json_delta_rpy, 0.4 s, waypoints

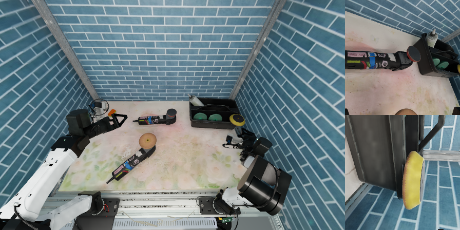R 356 -495 137, 95 -11 -29, 29 -5 96, 52. L 347 204 279, 74 -55 -39, -21 -74 64, 92. Camera -55 -56 798, 64 -2 -77, -1 -100 1

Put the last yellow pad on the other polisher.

{"right": {"position": {"x": 24.7, "y": -14.7, "z": -13.0}, "rotation": {"roll": -3.0, "pitch": -16.2, "yaw": 3.6}}, "left": {"position": {"x": 0.3, "y": -0.3, "z": 0.9}, "rotation": {"roll": -0.1, "pitch": -0.3, "yaw": 0.1}, "grip": 1.00}}
